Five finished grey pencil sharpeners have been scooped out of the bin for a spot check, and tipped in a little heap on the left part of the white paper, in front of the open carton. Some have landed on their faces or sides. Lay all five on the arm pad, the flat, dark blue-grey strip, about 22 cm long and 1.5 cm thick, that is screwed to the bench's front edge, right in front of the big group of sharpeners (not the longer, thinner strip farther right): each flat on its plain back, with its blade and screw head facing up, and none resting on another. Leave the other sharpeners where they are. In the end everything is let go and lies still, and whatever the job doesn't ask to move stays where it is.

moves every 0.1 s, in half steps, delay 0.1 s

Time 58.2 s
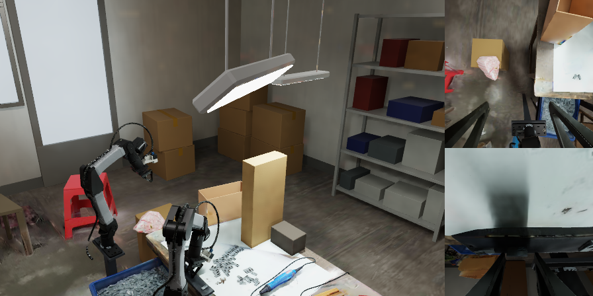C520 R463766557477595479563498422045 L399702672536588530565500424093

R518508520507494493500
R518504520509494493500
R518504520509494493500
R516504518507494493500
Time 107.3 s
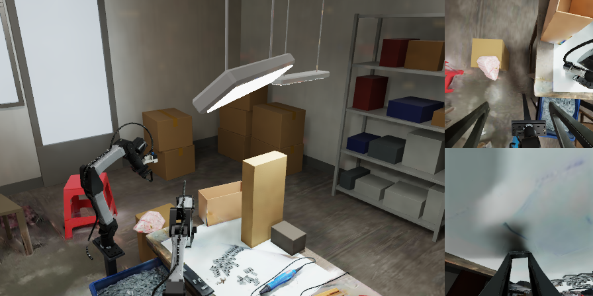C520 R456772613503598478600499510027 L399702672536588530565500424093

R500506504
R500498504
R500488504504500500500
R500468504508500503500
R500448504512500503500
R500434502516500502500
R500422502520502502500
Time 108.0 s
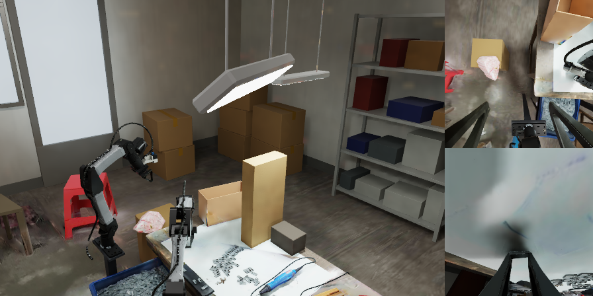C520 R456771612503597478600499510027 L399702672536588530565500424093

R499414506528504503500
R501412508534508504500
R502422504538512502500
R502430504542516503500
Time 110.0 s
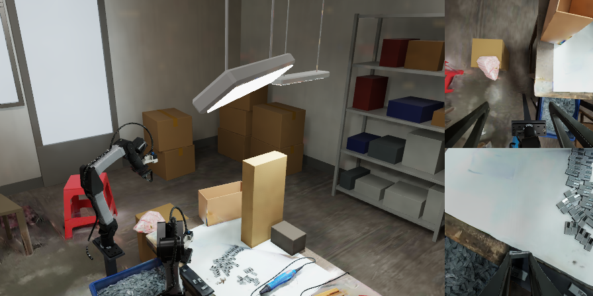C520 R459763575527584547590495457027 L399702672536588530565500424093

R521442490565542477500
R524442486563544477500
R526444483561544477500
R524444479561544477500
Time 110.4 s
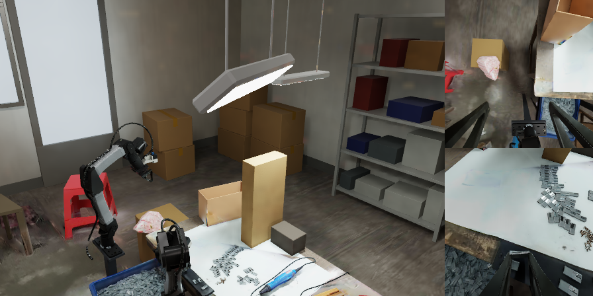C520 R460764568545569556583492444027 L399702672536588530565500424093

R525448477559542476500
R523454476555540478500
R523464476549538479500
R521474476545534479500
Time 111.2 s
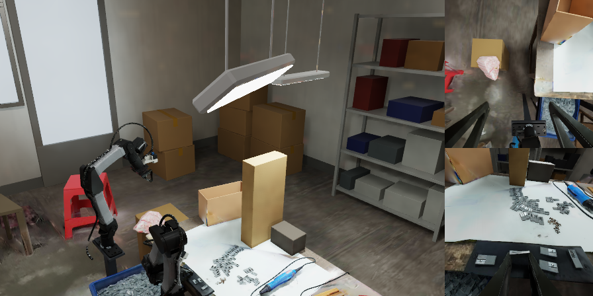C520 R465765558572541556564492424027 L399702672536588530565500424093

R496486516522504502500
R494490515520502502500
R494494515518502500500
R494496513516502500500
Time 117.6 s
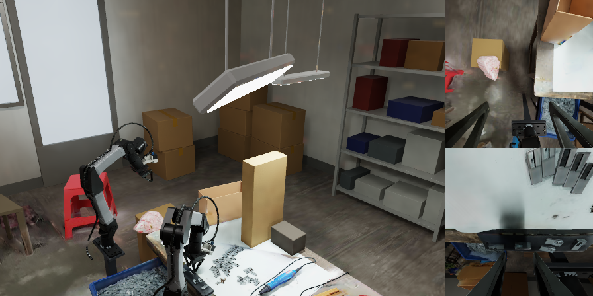C520 R466762562484598489562502422043 L399702672536588530565500424093

R506496487487496505500
R507500491490498499500
R511506493492498495500
R513510495495498493500
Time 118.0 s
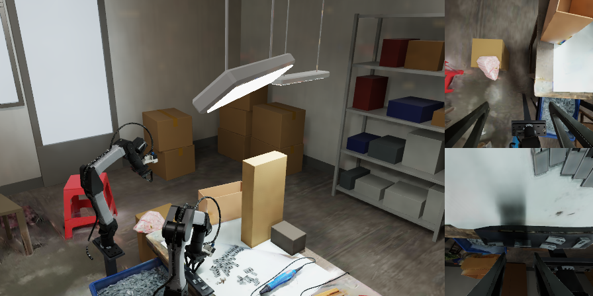C520 R465762561477596485563502422043 L399702672536588530565500424093

R514514498495498491500
R514518498495500491500
R515522496495500491500
R515524496495500491500
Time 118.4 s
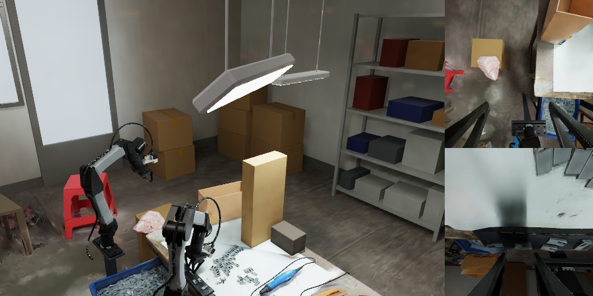C520 R464763561477596484563502423043 L399702672536588530565500424093

R514520498497500492500
R516520500497500492500
R516522500497500492500
R516522498497500492500
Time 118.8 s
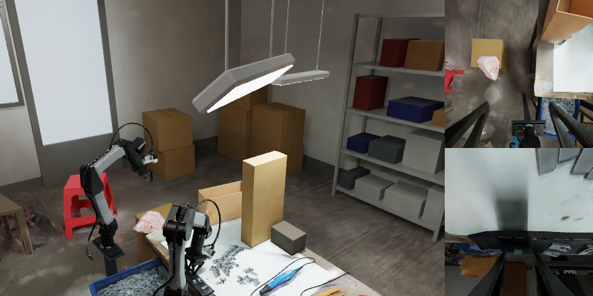C520 R464765561477596484563502423043 L399702672536588530565500424093

R514518498497500492500
R514512498497500490500
R516508500497500490500
R514506498495500491500
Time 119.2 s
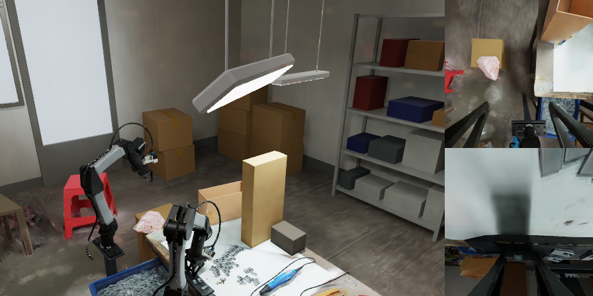C520 R464767561477596484563503423043 L399702672536588530565500424093

R515506496495500491500
R515506496495500491500
R514504498497500492500
R512502497497500492500
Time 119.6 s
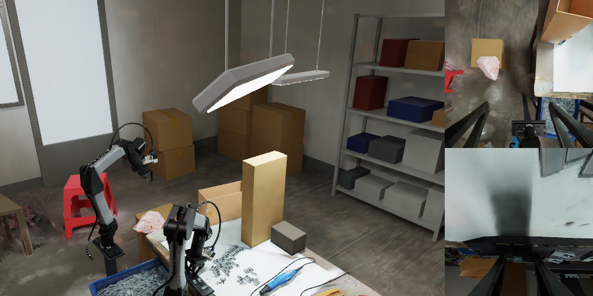C520 R465767561477596483563502423043 L399702672536588530565500424093

R510502499499500494500
R510502499499500494500
R506500501
hold
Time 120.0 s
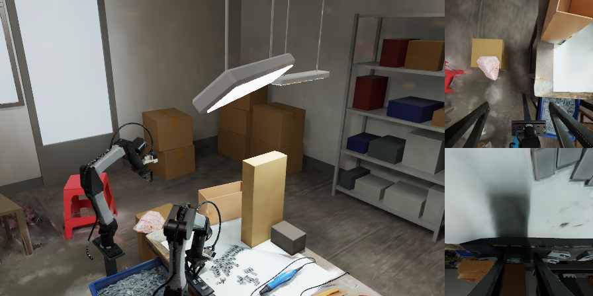C520 R466768560479596482564500423043 L399702672536588530565500424093

hold
hold
hold
R500500502500500500495
R500500502500500500495
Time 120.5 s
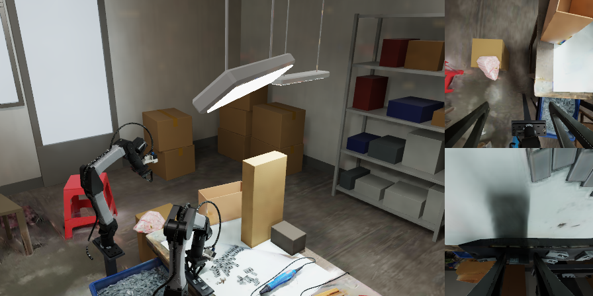C520 R466768560480596482564499423042 L399702672536588530565500424093

R498500502502500500494
R498500502500500502494
R498500500500500502494
R498500500500500502494
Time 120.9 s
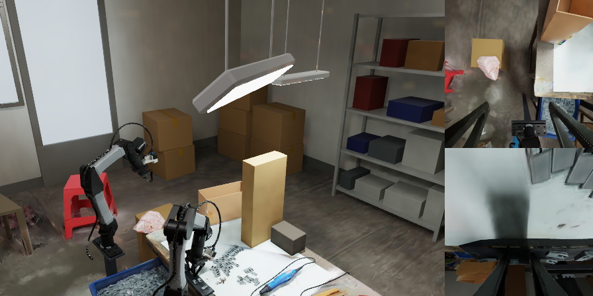C520 R466768560480596482564499423034 L399702672536588530565500424093

R498500500500500502494
R498500500500500502494
R498500500500500502494
R498500500500500500494
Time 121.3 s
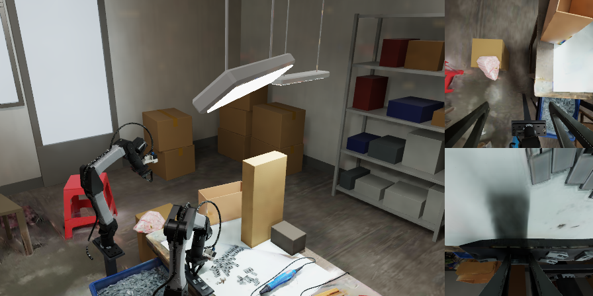C520 R466768560480596482564499423027 L399702672536588530565500424093

R498500500500500500495
R498500500500500500495
R498500500500500500507
hold
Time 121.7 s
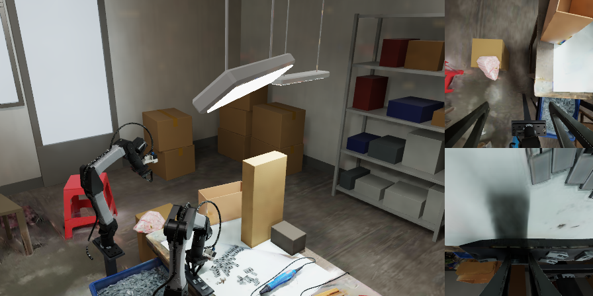C520 R466768560480596482564499423026 L399702672536588530565500424093

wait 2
R500490498502500498500
R500482500504500496500
R500476500509500489500
R500470500514502483500
R500470500521500478500
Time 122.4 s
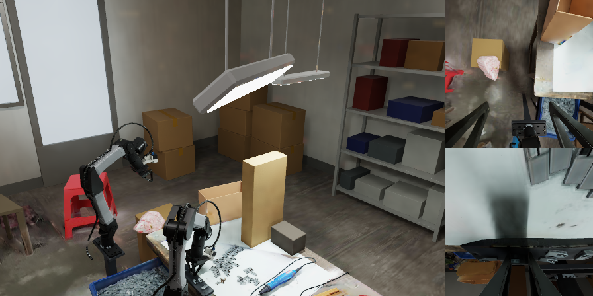C520 R466767560482597483563499422027 L399702672536588530565500424093

R500476500523500476500
R504484500523500472500
R506486505525500471500
R507488509528502469500
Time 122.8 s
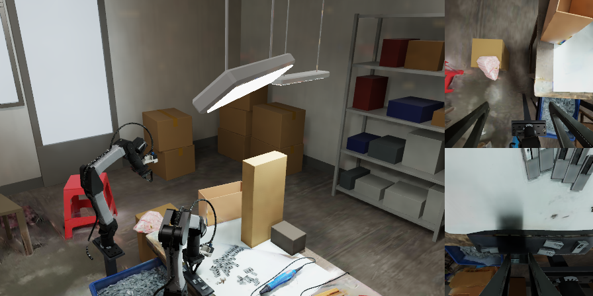C520 R465764559492599492564499423027 L399702672536588530565500424093

R509488511530502469500
R509488513530502467500
R510488515530502465500
R510488515532504465500
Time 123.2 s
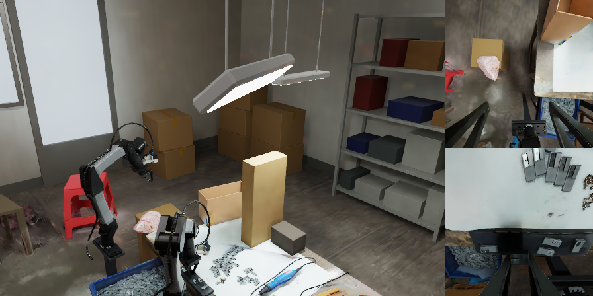C520 R464764558505600503564499424027 L399702672536588530565500424093

R512486517534504466500
R514486518536506466500
R514484520536506464500
R514484520536506464500
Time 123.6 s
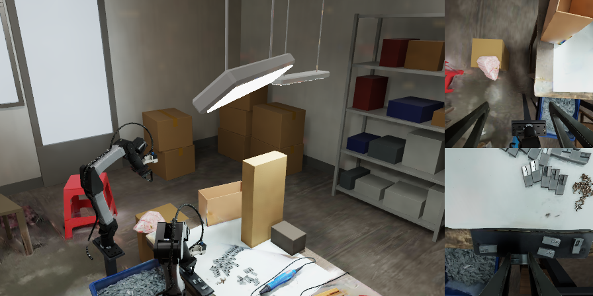C520 R464764558520597514565498424027 L399702672536588530565500424093

R514482520538506464500
R514480520538506464500
R514478520540506464500
R514476520542506462500
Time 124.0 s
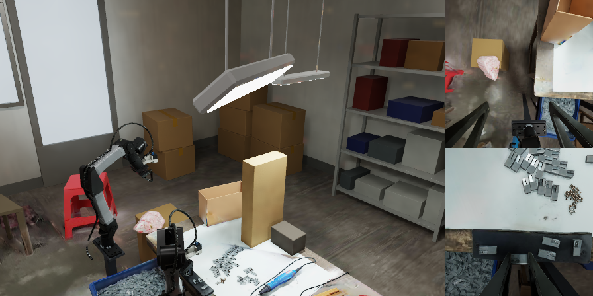C520 R463765558534590526566497425027 L399702672536588530565500424093

R514476518542508462500
R514474518544508463500
R514472520544508465500
R514472518544508465500
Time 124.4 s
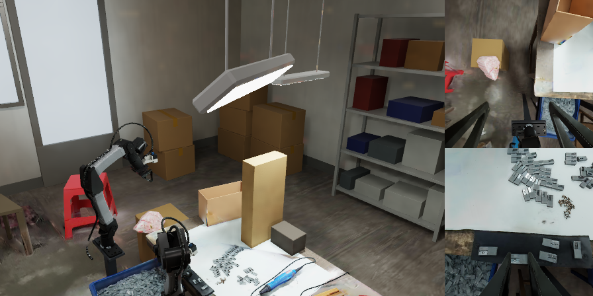C520 R463766558548579539567496426027 L399702672536588530565500424093

R514472518546508465500
R512478515542508464500
R512480515542508468500
R510480515537508476500
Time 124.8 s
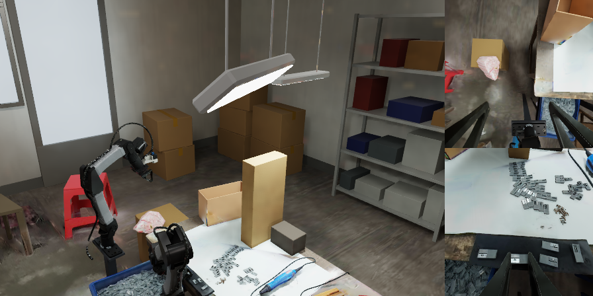C520 R463766558560564549566495425027 L399702672536588530565500424093

R508480515534508482500
R507484513527506489500
R505490511521504492500
R505494509517504494500
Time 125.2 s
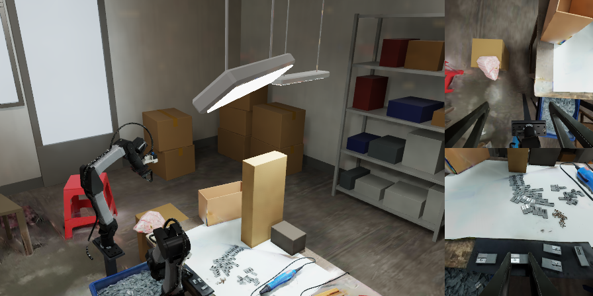C520 R464767559565554553565497424027 L399702672536588530565500424093

R503498508515502496500
R503498506513502495500
R502500504510502497500
R502500502508500497500
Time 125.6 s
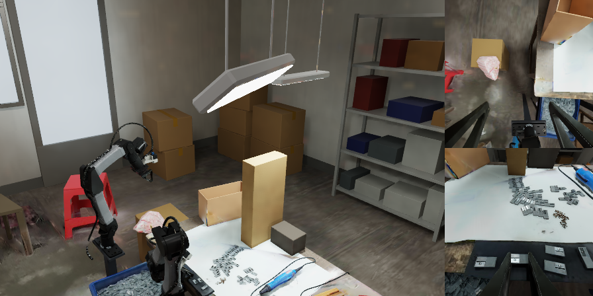C520 R465768560567551554564499423027 L399702672536588530565500424093

hold
hold
hold
hold
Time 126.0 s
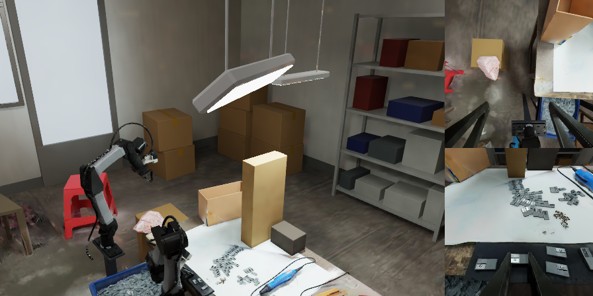C520 R465768560567549555563501423027 L399702672536588530565500424093

hold
hold
hold
hold
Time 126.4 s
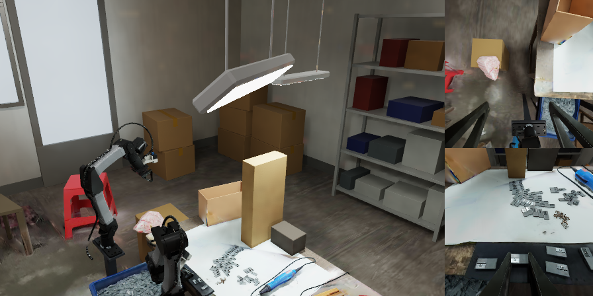C520 R465768560567548556564501423027 L399702672536588530565500424093

hold
R500500500498500500514
R500500500498500500513
R500500500498500500508
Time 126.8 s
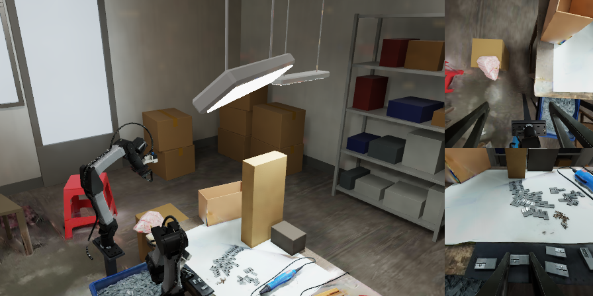C520 R465768560567548556564501423035 L399702672536588530565500424093

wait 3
R498496502
R498492502
R498482502
R498470504
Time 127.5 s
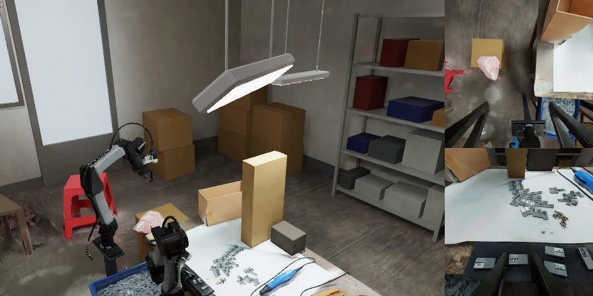C520 R465768559567549556564500423039 L399702672536588530565500424093

R497450506502500502500
R498438504500502504500
R501438494491502511500
R504448482480502518500
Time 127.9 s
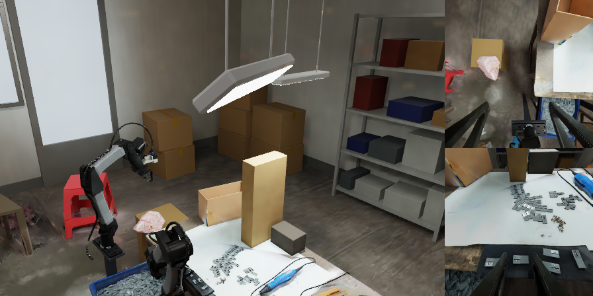C520 R464762560566550557564502423039 L399702672536588530565500424093

R507464473471502525500
R508476467463502528500
R504488464460500532500
R500492464458498534500
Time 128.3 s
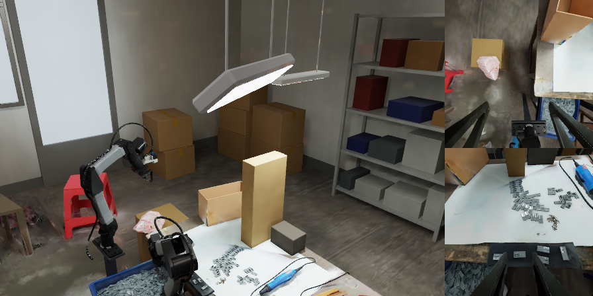C520 R464753558558565550563504422039 L399702672536588530565500424093

R496494463460496536500
R494492467462496538500
R491492469466496536500
R489492471468496537500
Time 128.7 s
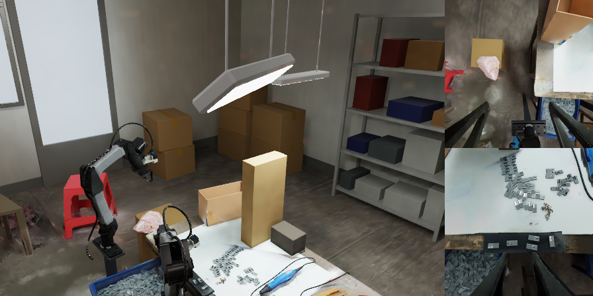C520 R465751554545582535561501421039 L399702672536588530565500424093

R488492477472494531500
R490492483477494528500
R489496491486494519500
R490496495493496511500
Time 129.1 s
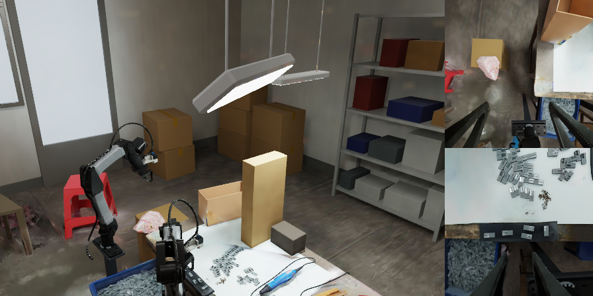C520 R465750550531592523562499421039 L399702672536588530565500424093

R494496501497498506500
R499492506
R501490510
R503490510
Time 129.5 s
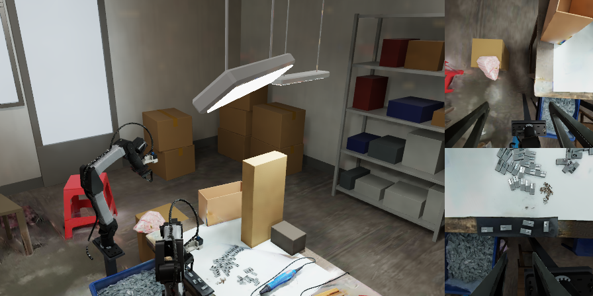C520 R463750548527594520563498423039 L399702672536588530565500424093

R503492510
R501496506
R502498504
R502498504
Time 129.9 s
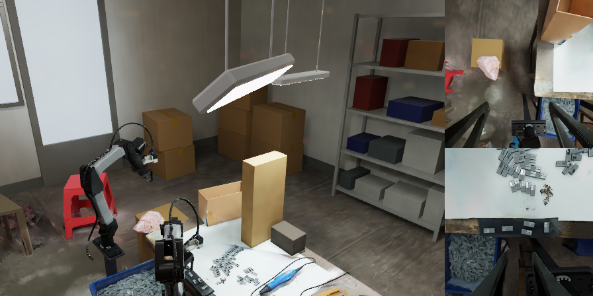C520 R463749549527594521563499422039 L399702672536588530565500424093

hold
hold
hold
hold
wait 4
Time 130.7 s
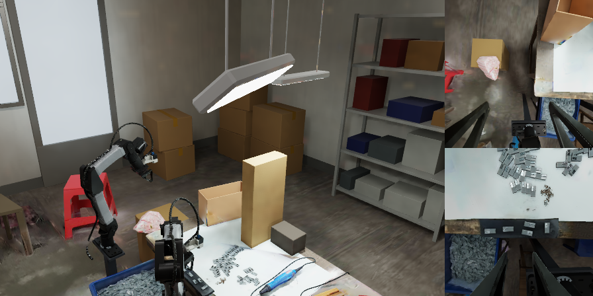C520 R464749550527594521563500422039 L399702672536588530565500424093

hold
hold
hold
hold
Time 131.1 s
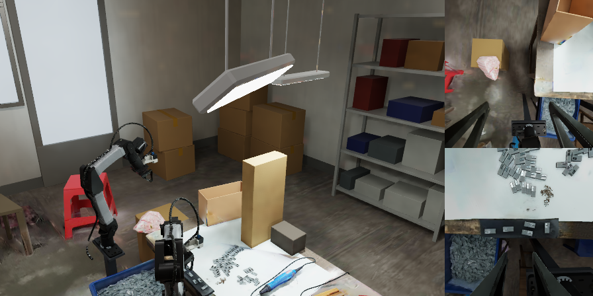C520 R464749550527594522563500422039 L399702672536588530565500424093

hold
hold
hold
hold
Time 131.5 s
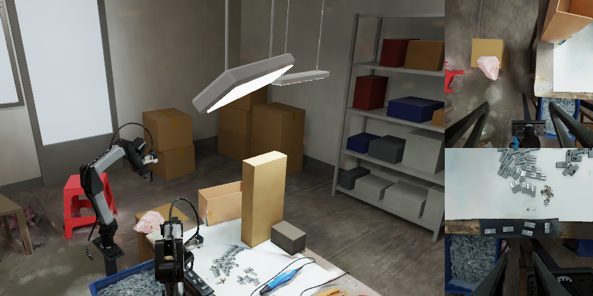C520 R464749550527594522563500422039 L399702672536588530565500424093

done
